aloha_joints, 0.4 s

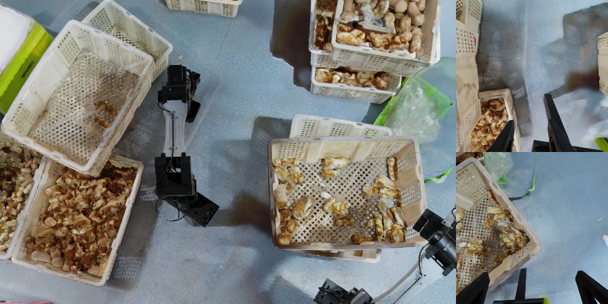R joints -13 77 98 -84 -5 -11, 279 -362 679, 46 -2 -89, -3 -100 1, 94. L joints 36 77 63 -66 3 25, 213 451 509, 17 5 -98, 18 -98 -2, 37. Camera -241 -17 2209, 24 16 -96, 56 -83 0
[0.627, 1.350, 1.092, -1.149, 0.060, 0.433, 0.39, -0.234, 1.352, 1.710, -1.458, -0.085, -0.190, 1.00]

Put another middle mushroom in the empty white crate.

[0.342, 1.272, 1.105, -1.223, 0.088, 0.416, 0.38, -0.234, 1.352, 1.710, -1.458, -0.085, -0.190, 1.00]
